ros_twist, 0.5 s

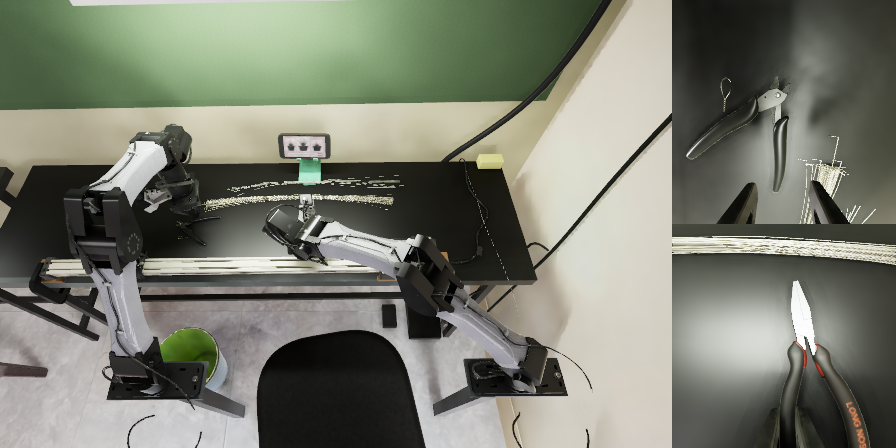R 356 66 15, 60 1 -80, 4 -100 1, 12. L 423 379 56, -1 0 -100, 97 25 -1, 37. Camera -141 -15 909, 51 1 -86, -1 -100 -2

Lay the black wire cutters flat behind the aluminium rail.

right_twist: {linear: {x: 0.000, y: 0.000, z: 0.000}, angular: {x: 0.00, y: 0.00, z: 0.00}}
right_gripper: {position: 0.000}
left_twist: {linear: {x: -0.005, y: 0.000, z: -0.051}, angular: {x: 0.02, y: 0.00, z: 0.00}}
left_gripper: {position: 0.038}
